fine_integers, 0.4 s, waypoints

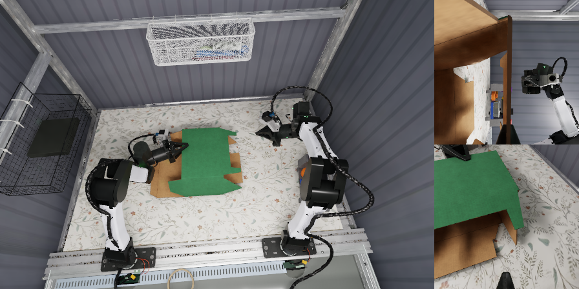R 415 -233 173, 30 81 -50, 94 -35 1, 0. L 416 74 117, 33 -94 -1, 0 -1 100, 2. Camera -87 -37 962, 51 -2 -86, -7 -100 -1
41506,-23327,17337,-19019,-13263,-11030,0,41554,7430,11746,15693,2634,2667,245

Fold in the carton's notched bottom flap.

41507,-23327,17339,-19015,-13281,-11047,0,39412,7480,10623,15905,3084,2086,0
